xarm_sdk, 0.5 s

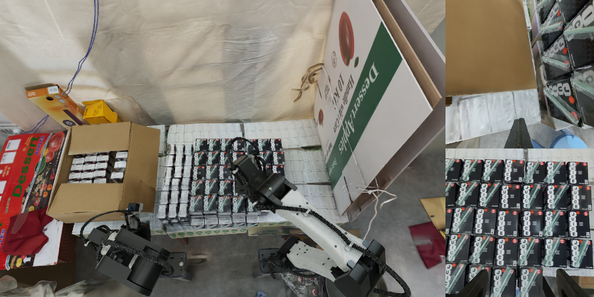R 240 -102 192, 57 0 -82, 0 -100 0, 67. L 150 283 -10, 62 -23 -75, -13 -97 19, 0. Camera -81 3 967, 49 -2 -87, -4 -100 0
right.set_servo_cartesian([239.6, -102.3, 191.7, 179.7, -34.4, 0.4])
right.set_gripper_position(610)
left.set_servo_cartesian([150.4, 282.9, -9.9, 165.4, -39.5, 2.1])
left.set_gripper_position(0)

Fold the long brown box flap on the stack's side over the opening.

right.set_gripper_position(614)
left.set_servo_cartesian([158.2, 295.9, -5.8, 170.0, -41.5, -0.6])
